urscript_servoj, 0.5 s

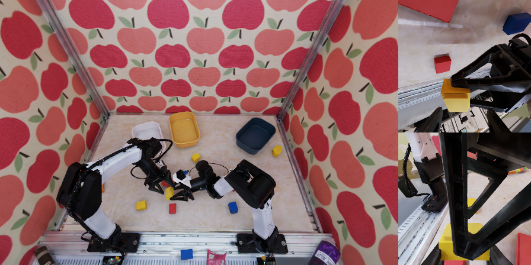R joints 44 113 40 50 -60 -7, 182 77 88, -28 94 -20, 94 23 -23, 47. L joints -25 97 68 -71 41 -34, 191 95 122, -40 -53 -75, 31 -84 44, 55. Camera -115 -41 894, 63 0 -78, 0 -100 1
servoj([0.7761, 1.9750, 0.6926, 0.8765, -1.0524, -0.1297]) # right
rq_move(128) # right
servoj([-0.4288, 1.6953, 1.1876, -1.2323, 0.7091, -0.5914]) # left
rq_move(106) # left

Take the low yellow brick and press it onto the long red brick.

servoj([0.7781, 1.9698, 0.6918, 0.8759, -1.0439, -0.1222]) # right
rq_move(155) # right
servoj([-0.4279, 1.7206, 1.1424, -1.1954, 0.7181, -0.5770]) # left
rq_move(104) # left
